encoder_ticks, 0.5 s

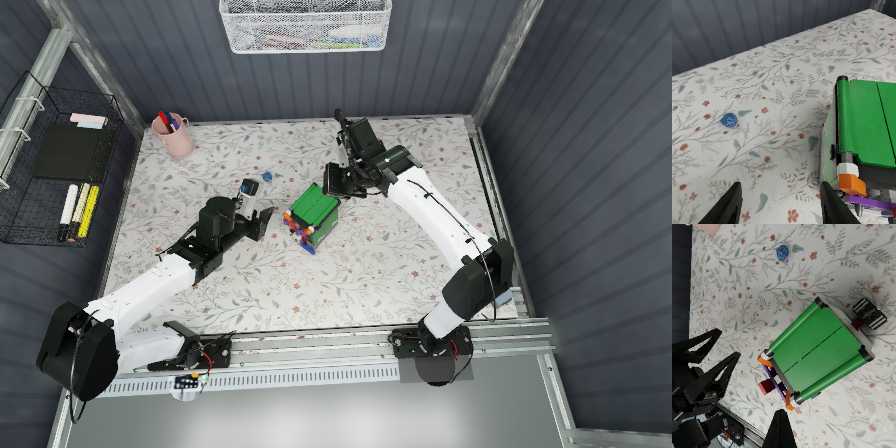R joints 32 91 91 -56 -18 34, 319 -54 243, 30 54 -79, 12 -84 -53, 0. L joints -31 70 37 4 -2 1, 325 111 166, 77 -44 -47, -51 -86 -3, 51. Camera -146 -48 965, 46 -3 -89, -5 -100 0
2407,3088,3084,1416,1846,2440,0,1696,2841,2468,2094,2027,2064,51

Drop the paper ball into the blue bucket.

2351,3239,3285,1238,1774,2539,0,1795,3061,2656,2005,2071,2097,52
